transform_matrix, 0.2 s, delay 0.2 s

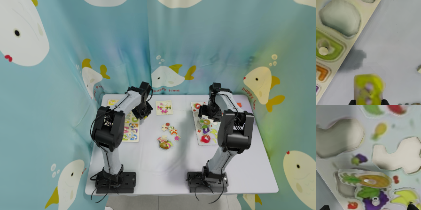R 316 -270 68, -2 0 -100, -28 -96 1, 76. L 336 96 66, 3 -8 -100, 55 -83 8, 27. Camera -115 18 930, 52 0 -85, -1 -100 0
right matrix: 0.960 -0.280 -0.016 0.316 -0.280 -0.960 -0.001 -0.270 -0.015 0.005 -1.000 0.068; gripper: 0.076
left matrix: 0.838 0.545 0.032 0.336 0.546 -0.834 -0.080 0.096 -0.017 0.084 -0.996 0.066; gripper: 0.027

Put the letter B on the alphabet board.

right matrix: 0.960 -0.279 -0.017 0.316 -0.279 -0.960 -0.001 -0.270 -0.017 0.006 -1.000 0.068; gripper: 0.075
left matrix: 0.861 0.508 -0.004 0.349 0.508 -0.861 -0.023 0.160 -0.015 0.018 -1.000 0.060; gripper: 0.014
